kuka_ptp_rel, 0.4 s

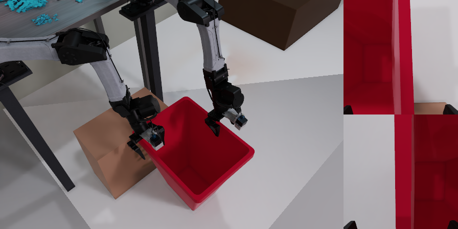R joints 176 182 107 3 1 -1, -483 -277 -344, -32 4 -95, 6 100 2, 91. L joints -132 181 99 14 21 48, -361 4 -333, -51 -2 -86, 7 100 -7, 92. Camera -890 336 604, 49 -41 -77, -68 -73 -5

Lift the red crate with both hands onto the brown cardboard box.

R: PTP_REL {A1 -0.04, A2 3.43, A3 5.08, A4 -1.19, A5 -0.09, A6 -0.01}
R: GRIP(91.9)
L: PTP_REL {A1 -0.78, A2 3.10, A3 4.61, A4 -1.00, A5 -0.38, A6 -1.00}
L: GRIP(92.3)
